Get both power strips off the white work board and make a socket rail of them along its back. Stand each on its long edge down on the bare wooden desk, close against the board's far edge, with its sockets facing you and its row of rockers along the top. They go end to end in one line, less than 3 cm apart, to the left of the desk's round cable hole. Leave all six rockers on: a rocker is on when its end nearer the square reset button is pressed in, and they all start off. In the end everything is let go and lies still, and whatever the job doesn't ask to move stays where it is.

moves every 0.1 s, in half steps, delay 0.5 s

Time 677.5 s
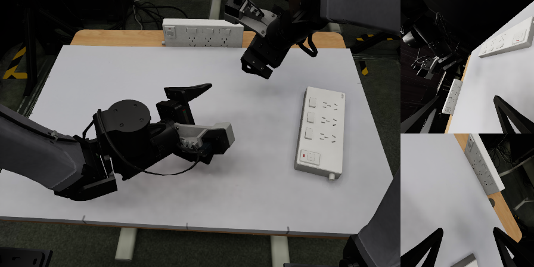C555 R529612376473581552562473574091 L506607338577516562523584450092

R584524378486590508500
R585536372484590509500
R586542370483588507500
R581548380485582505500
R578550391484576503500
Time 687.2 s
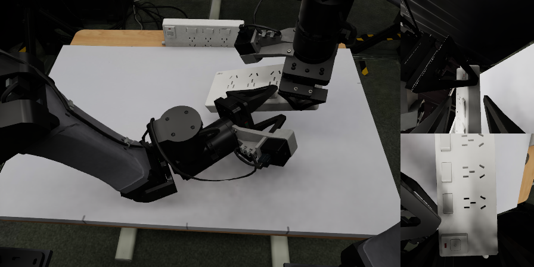C555 R542599341511598518534480592088 L533597333585491552532587463057

L497528511493498511500
L497526511495498510500
L497526511495498510500
L497522511494498508500
L498516507495498506500
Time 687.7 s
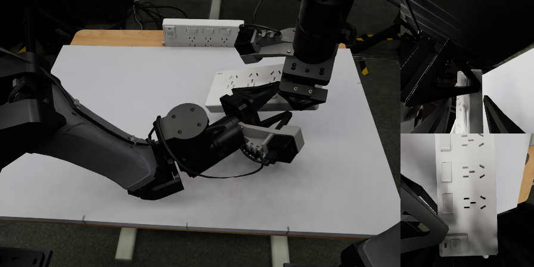C555 R542599341511598518534480592088 L535597333585490552533587463057

L499510502
hold
hold
hold
hold
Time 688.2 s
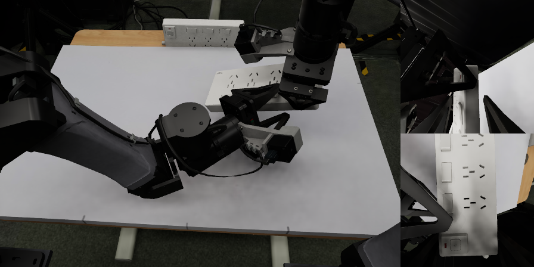C555 R542598341511598518534479592088 L535600335585494553530588462057

L500498500500500500460
L500498500500500500460
L500500500500500500463
L498500501500498500468
L498500501500498500468
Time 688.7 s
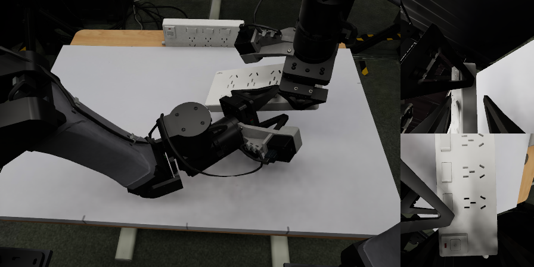C555 R542598341511598518534479592088 L535600335585495553529587461057

L498500501500498500468
hold
hold
hold
hold
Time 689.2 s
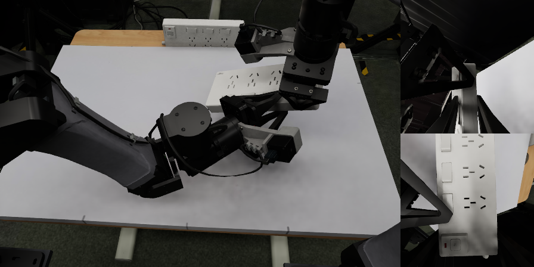C555 R543598340511598518534480592088 L535600335585495552529587461033

L500500500500500500524
L500500500500500500524
L500500500500500500521
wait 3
L486510508497490505500
L470518517492480509500
L457524523489472514500
L447526526488468514500
L451510523491470511500
L455502518492474509500
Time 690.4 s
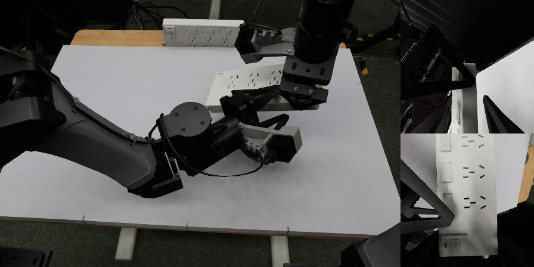C555 R543598340511598518534479592088 L535600335585495553529587461056

L467494510495482506500
L478486503499490502500
L484482496
L488480495
L489478493
